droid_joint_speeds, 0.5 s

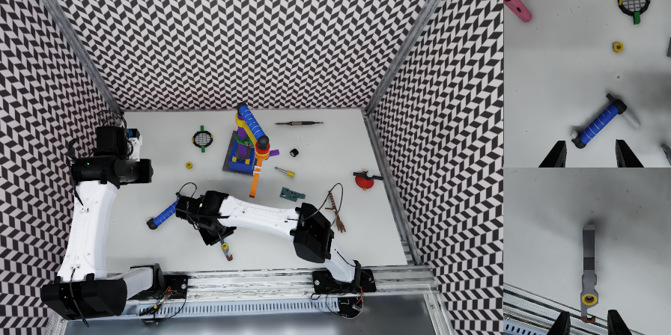R joints 71 125 111 -75 0 42, 140 99 93, -1 0 -100, 48 -88 -1, 32. L joints 4 73 80 -69 1 3, 294 318 246, 46 0 -89, 0 -100 0, 42. Camera -92 19 943, 49 -3 -87, -3 -100 2

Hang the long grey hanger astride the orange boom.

[-0.01, 0.01, -0.20, 0.20, 0.00, -0.01, 0.66, 0.00, 0.00, 0.00, 0.00, 0.00, 0.00, 0.55]
